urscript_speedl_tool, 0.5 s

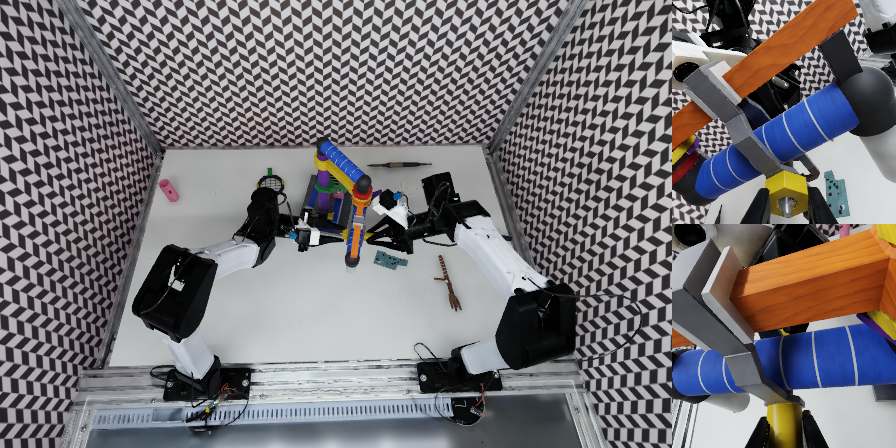R 99 733 381, -89 46 -1, 11 25 96, 19. L 22 732 389, 99 3 -13, -12 60 -79, 24. Camera 943, 2 87 49, 100 -2 0

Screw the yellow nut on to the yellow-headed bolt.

speedl(in_tool([0.000, 0.000, 0.000, 0.00, 0.00, 0.00]), a=5) # right
rq_move(255) # right
speedl(in_tool([0.000, 0.000, 0.000, 0.00, 0.01, 0.58]), a=5) # left
rq_move(255) # left
